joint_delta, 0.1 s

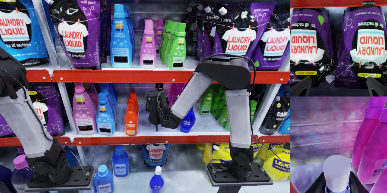R joints 61 109 42 55 69 13, 322 -50 142, 98 -16 -9, -16 -99 -3, 39. L joints 95 94 82 -87 56 -78, 110 588 225, 83 -1 -56, 2 100 0, 92. Camera -326 40 519, 87 -3 -49, -3 -100 1

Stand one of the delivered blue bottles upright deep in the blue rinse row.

R493476539323513605461
